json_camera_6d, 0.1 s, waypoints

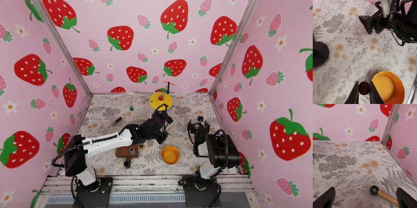R 295 127 919, 21 -59 78, 98 7 -21, 95. L 60 174 773, 61 14 78, 57 61 -55, 17. Camera 898, -1 -64 -77
{"right": {"position": [0.295, 0.127, 0.919], "rotation": [-0.065, -0.805, -0.589, 0.975, 0.074, -0.209], "gripper": 0.095}, "left": {"position": [0.060, 0.174, 0.773], "rotation": [0.553, -0.780, -0.293, 0.566, 0.610, -0.555], "gripper": 0.017}}

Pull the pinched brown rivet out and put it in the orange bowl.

{"right": {"position": [0.295, 0.127, 0.919], "rotation": [-0.065, -0.805, -0.590, 0.975, 0.074, -0.209], "gripper": 0.095}, "left": {"position": [0.080, 0.244, 0.779], "rotation": [0.562, -0.798, -0.219, 0.632, 0.585, -0.508], "gripper": 0.013}}
